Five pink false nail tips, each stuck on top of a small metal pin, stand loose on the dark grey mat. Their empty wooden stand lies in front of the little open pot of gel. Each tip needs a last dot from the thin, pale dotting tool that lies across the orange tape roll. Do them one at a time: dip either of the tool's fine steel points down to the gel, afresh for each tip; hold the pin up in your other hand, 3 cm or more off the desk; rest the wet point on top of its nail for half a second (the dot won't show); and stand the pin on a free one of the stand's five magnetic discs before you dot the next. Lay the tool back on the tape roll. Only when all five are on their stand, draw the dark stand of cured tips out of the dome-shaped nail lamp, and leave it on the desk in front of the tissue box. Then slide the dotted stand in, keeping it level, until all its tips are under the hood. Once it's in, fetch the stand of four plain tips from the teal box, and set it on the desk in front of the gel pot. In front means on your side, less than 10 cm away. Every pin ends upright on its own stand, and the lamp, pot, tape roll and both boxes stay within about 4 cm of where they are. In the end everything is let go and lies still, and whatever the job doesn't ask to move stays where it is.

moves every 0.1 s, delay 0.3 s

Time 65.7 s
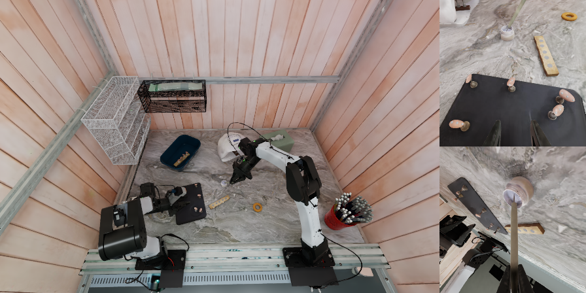C550 R514695354440570462580555474007 L463705338580546538542502409030

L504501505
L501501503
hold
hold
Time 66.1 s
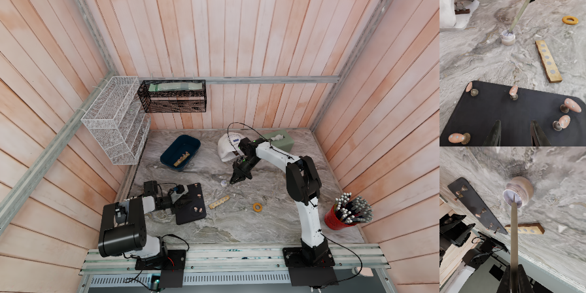C550 R514695354440570462580555474007 L465705340581545538542501409030

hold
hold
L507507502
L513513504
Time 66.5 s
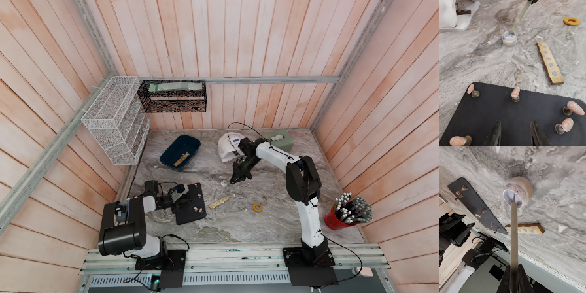C550 R514695354440570462580555474007 L465705341581545538542501409030

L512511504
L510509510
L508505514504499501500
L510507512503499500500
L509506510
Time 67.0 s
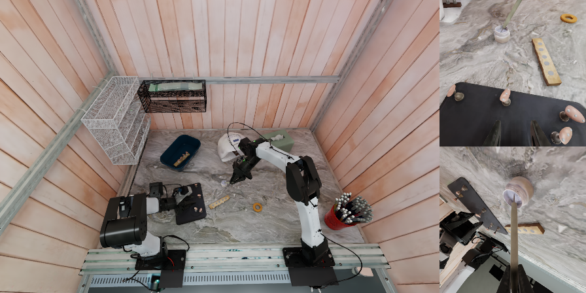C550 R514695354440570462580555474007 L469709340581546536541498409030

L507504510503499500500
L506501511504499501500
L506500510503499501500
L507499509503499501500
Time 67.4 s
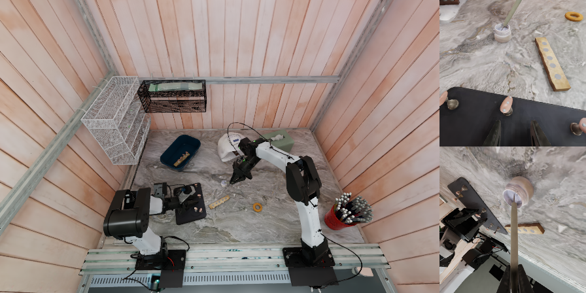C550 R514695354440570462580555474007 L472712342582545536541498409030

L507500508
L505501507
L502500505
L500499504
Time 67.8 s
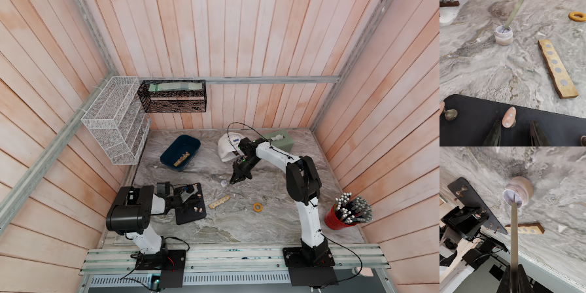C550 R514695354440570462580555474007 L474713343581545536541499409030

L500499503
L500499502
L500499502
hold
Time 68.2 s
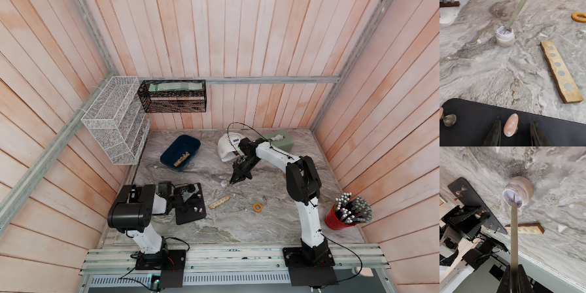C550 R514695354440570462580555474007 L475713344581545537542499409030

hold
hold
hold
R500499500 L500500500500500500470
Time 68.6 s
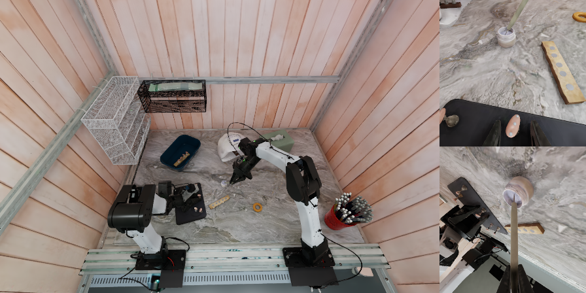C550 R514695354440570462580555474007 L475713345581545538542501409030

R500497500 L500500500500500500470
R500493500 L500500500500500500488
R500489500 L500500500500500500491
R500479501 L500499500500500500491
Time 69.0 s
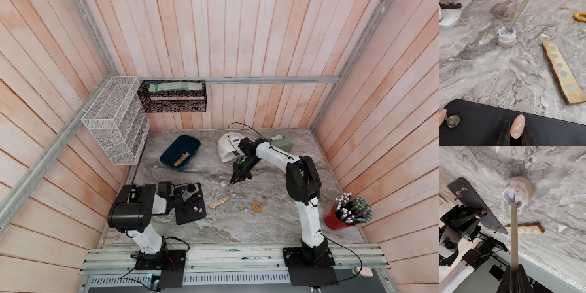C550 R514695354440570462580555474007 L475713345581545538542501409010

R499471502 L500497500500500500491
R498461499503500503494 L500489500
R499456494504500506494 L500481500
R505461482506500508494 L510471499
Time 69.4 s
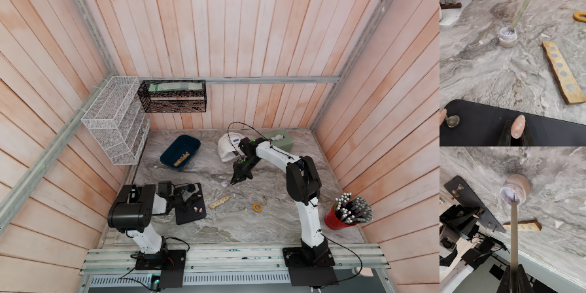C550 R515693353442571460582551473007 L475713345581545538542501409010

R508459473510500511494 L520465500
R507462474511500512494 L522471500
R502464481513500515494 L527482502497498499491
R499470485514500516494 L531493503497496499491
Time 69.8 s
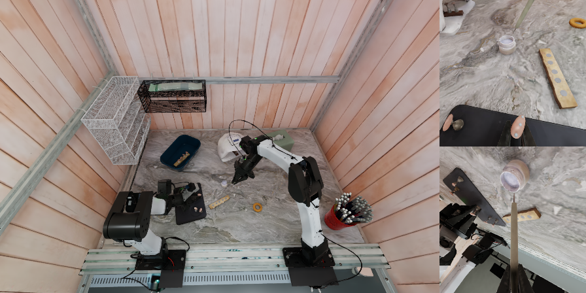C550 R517690349443571459582550472007 L477707344581545538541503409010

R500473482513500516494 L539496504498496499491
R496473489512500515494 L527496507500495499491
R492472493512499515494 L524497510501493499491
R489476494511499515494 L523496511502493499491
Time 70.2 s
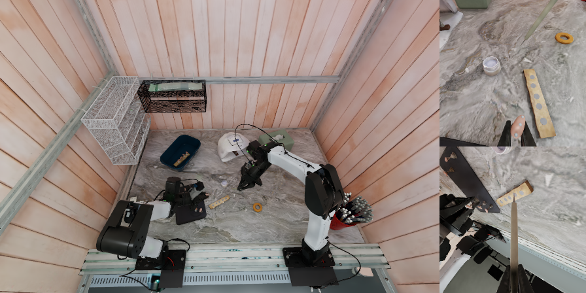C550 R524686338440571463580554475007 L490703341583545533537500407010

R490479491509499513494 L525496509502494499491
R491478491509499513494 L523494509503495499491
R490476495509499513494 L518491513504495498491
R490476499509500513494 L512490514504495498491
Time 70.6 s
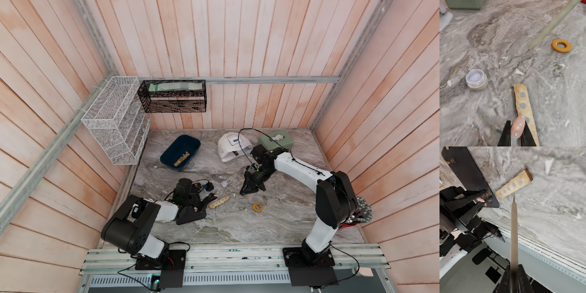C550 R525685333438570466578558477007 L499704340582547533538499408010

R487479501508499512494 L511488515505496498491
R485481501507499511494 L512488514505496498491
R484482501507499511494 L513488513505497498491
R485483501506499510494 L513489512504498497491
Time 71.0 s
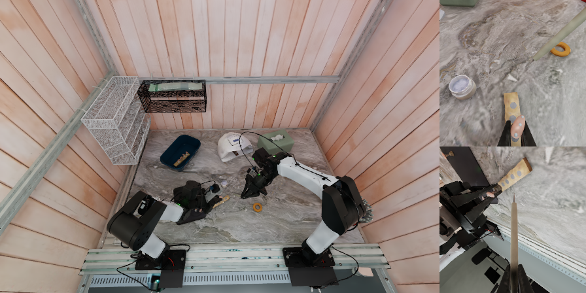C550 R525685331436570468577561479007 L503705340581548535540498409010

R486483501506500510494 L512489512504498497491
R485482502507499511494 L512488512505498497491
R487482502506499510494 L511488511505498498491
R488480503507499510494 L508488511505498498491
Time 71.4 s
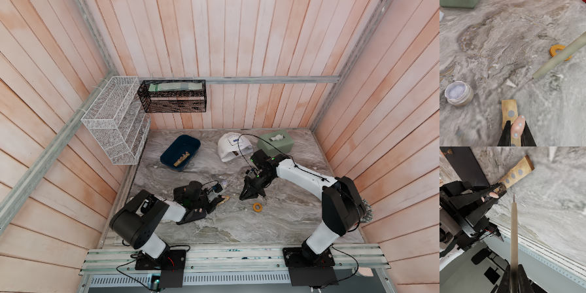C550 R523686330436570468577561479007 L505705340580548535541498409010

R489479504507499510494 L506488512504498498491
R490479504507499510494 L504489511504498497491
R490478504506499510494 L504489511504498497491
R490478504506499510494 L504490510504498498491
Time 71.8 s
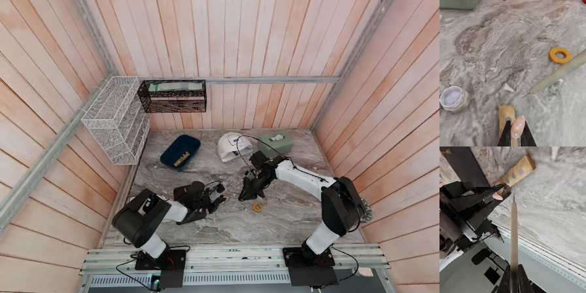C550 R522687329436570468576561479007 L507705340580548536541499409010

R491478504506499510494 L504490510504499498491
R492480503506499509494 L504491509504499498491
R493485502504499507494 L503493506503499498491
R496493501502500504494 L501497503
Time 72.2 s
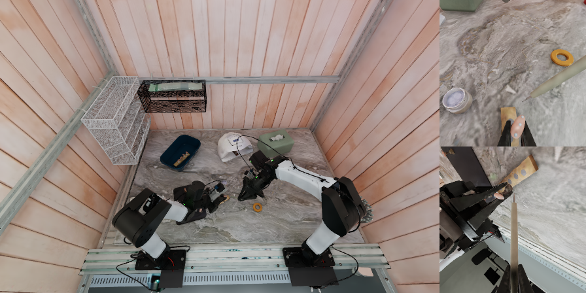C550 R522686329434569469575563480007 L508704341580547537542499409010

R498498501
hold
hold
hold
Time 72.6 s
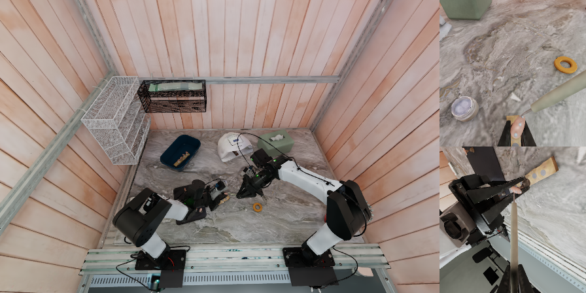C550 R520682330430565472570569483007 L509702343581544539543501410010

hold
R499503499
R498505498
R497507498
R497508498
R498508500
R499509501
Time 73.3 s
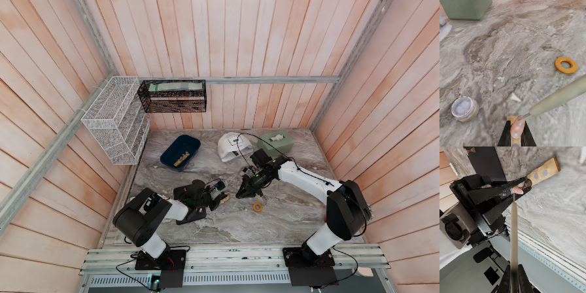C550 R519682330429565471570569483007 L509702343581544539543501410010

R500507501
R500506501
R500505501
R501505501
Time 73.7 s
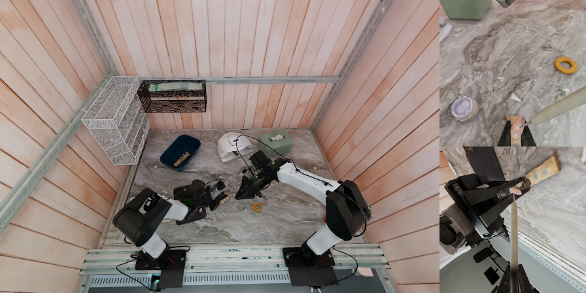C550 R518684329429565472570569483007 L509702343581544539543501410010

R501505500
R501505500
R501504500
R501504501
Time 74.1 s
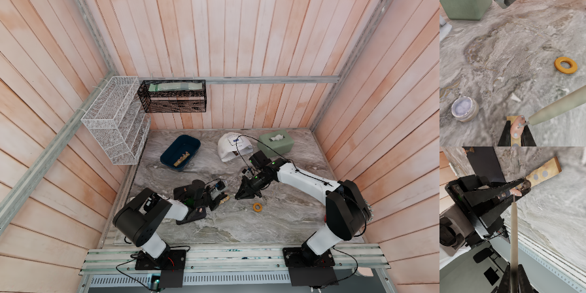C550 R518684329429565472570570483007 L509702343581544539543501410010

R500503501
R500503501
R500503501
R501503501
R500503500
R500502500
R500502500
R501502500
R501502500
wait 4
